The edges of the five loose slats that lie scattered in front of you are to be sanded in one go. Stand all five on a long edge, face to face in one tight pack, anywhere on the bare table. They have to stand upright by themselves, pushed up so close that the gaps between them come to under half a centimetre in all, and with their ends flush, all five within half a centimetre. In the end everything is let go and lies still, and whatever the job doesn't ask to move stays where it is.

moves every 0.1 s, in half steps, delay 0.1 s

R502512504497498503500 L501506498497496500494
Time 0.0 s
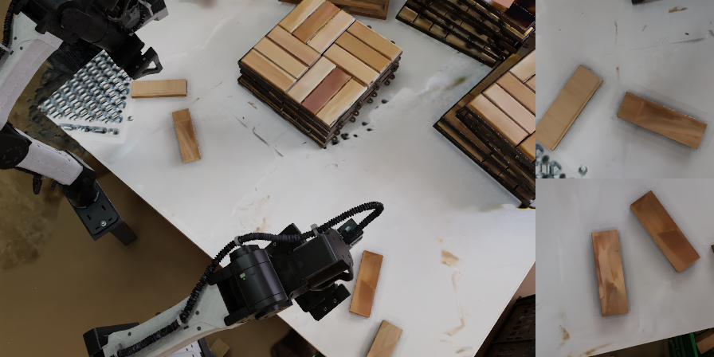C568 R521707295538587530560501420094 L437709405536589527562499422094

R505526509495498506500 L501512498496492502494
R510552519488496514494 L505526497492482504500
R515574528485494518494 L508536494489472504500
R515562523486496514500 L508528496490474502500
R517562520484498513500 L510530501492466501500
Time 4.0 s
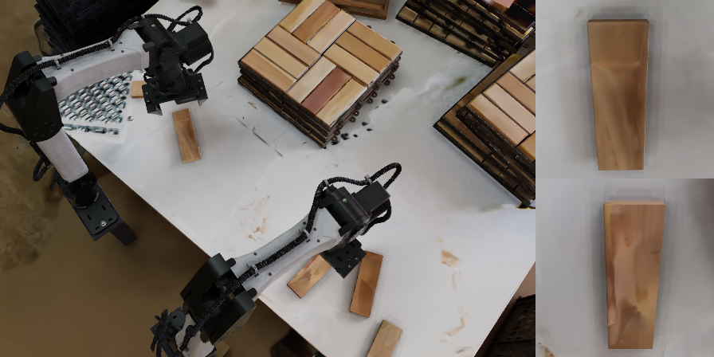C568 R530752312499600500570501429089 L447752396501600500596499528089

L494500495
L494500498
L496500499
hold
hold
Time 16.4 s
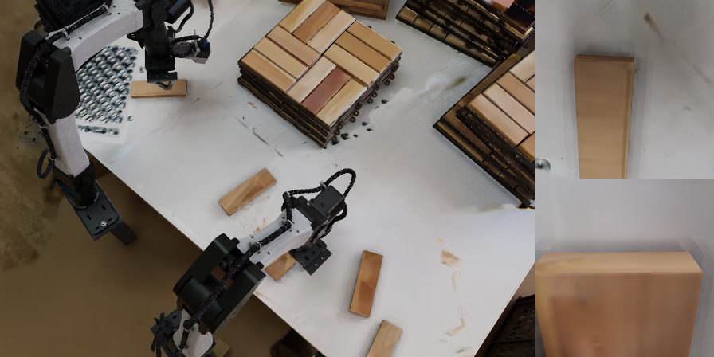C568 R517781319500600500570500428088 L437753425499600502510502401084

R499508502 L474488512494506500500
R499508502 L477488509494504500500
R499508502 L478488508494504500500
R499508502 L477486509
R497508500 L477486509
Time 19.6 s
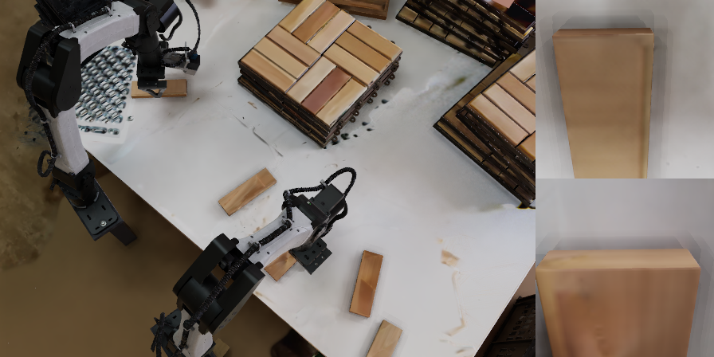C568 R517780319499600500570500428069 L430770427497600497505498400084

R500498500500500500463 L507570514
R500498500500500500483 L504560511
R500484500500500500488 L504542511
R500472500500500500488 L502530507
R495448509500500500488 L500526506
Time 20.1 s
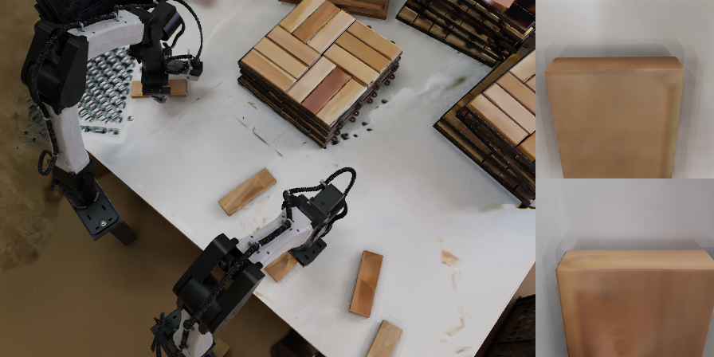C568 R517780319499600500570500428044 L430776428498600499505499400084

R487422518 L499526502
R475412539501504498490 L498524499
R463412553503506497490 L497524497
R465428539501508498490 L497520497
R461442540501510498490 L497512500
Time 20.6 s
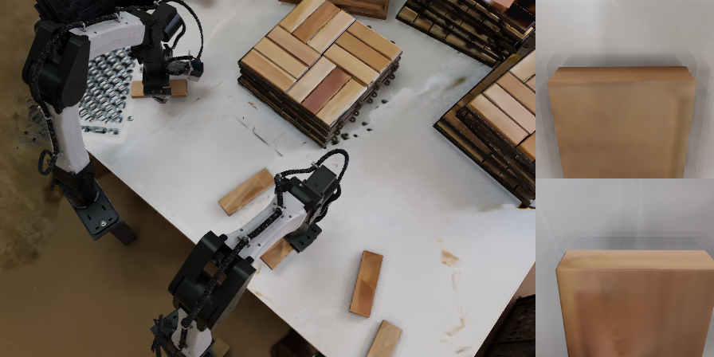C568 R512771328499600499570500429044 L430779428498600499505499400084

R460452545503512500490 L500504503
R464458546503512500490
R457464558503512500490 L497500500500500500460
R454474561500514500490 L497500500500500500460
R459484552497512503490 L498500499500500500468
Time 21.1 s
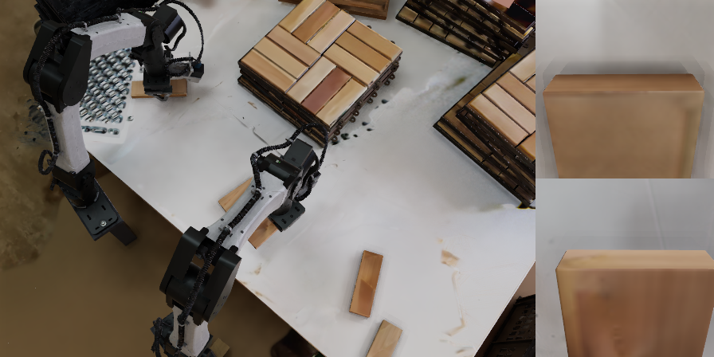C568 R504766337501600501568500426044 L431779429499600500505500400055

R457494555497512503490 L497500497500500500486
R457494555496514505490 L497500497500500500487
R466494544497514503490 L497500497500500500487
R466496544497512503490 L497486497500500500487
R468502538497512503490 L497472497
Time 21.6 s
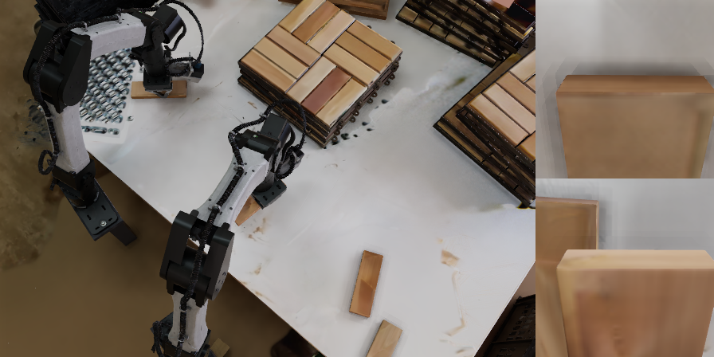C568 R495766348501600501565500424044 L431779429499600500505500400046

R472510539497510503490 L503448490500496500490
R473514535499508502490 L509422484500490500490
R481518526499508502490 L524408462500480500490
R491516524500506500490 L541400451504468498490
R500510521 L543416455504472498490
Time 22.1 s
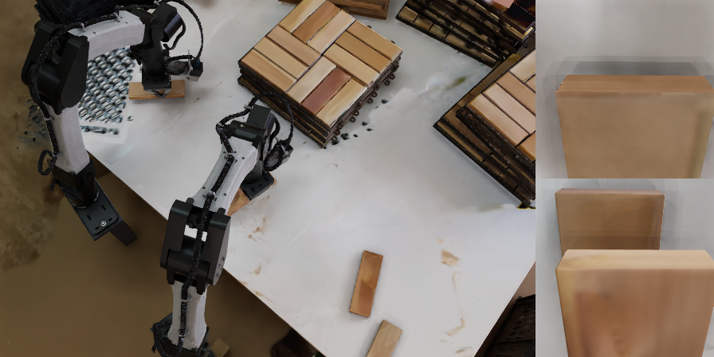C568 R489770353499600498561499421044 L431775426498600498510498401046

R503506521 L546432445503466500490
R503504521506502500490 L546444442503456500490
R503504518 L543448442504456498490
R503506515 L550446435505454497490
R501508514 L544448435504452498490
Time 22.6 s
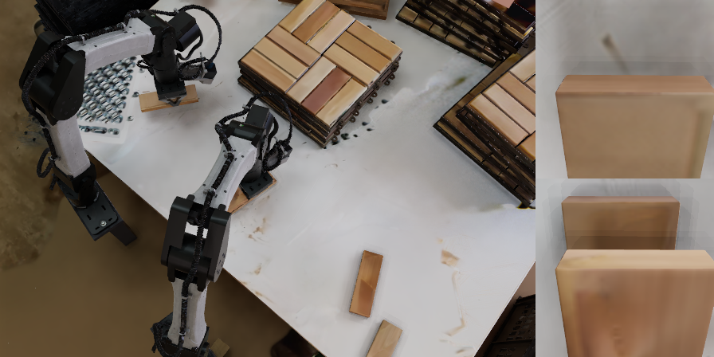C568 R489772355500600499560499420044 L441768415498600499529500404046

R501508511 L538456433501454498490
R501510508 L531460438500458500490
R499508507 L525462448500462500490
R500508506 L519462456501466498490
R499508504 L517462464501470498490
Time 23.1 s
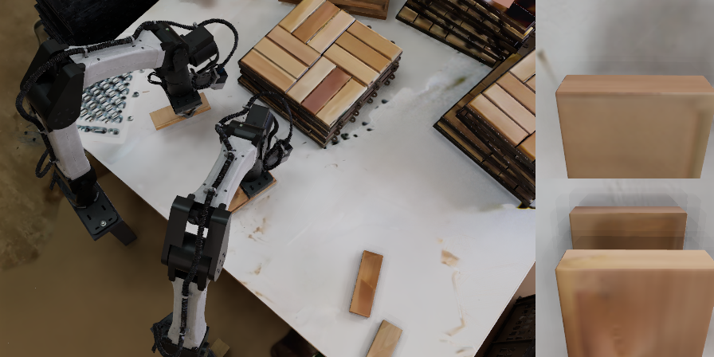C568 R489772356500600500560500420044 L448766405497600498548500412046

R499508504 L516460469503476497490
R500510503 L513462475503480497490
R499510502 L514460478504484495490
R499508502 L515460479504486495490
R499504502 L516458477504486495490
